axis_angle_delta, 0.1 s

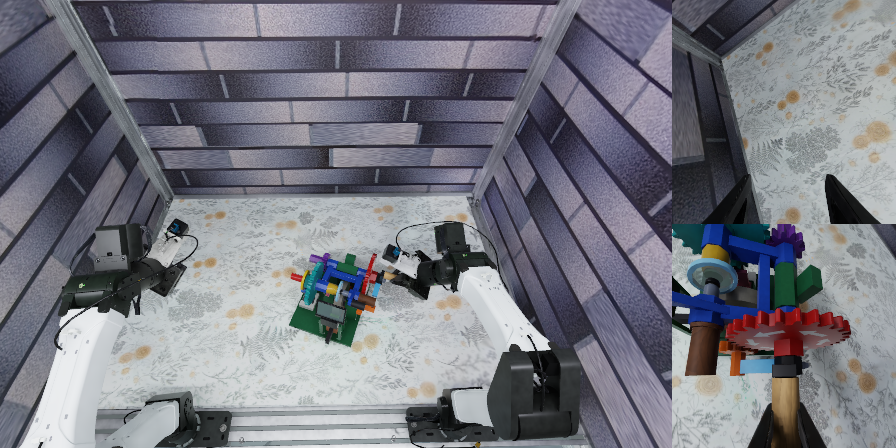R 299 -198 172, 33 58 -75, 92 -36 12, 17. L 285 335 272, 67 7 -74, -35 -85 -40, 56. Camera -115 -36 903, 63 -1 -78, -2 -100 0

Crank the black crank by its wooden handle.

right position: -2.1 1.0 -2.3; rotation: 0.22 0.97 0.15 5.5; gripper: 0.0
left rotation: -0.65 0.76 0.07 0.1; gripper: 5.5
